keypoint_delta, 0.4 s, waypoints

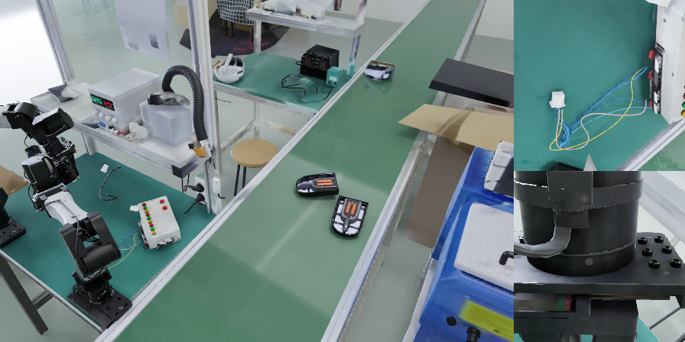R -626 725 967, -22 22 95, 88 -37 29, 50. L -625 790 1019, 41 90 -12, 89 -37 26, 10. Camera 1018, 0 60 80, 100 -1 0

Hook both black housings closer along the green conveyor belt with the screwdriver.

R500499501500496500492500499 L500500500491504498509496503
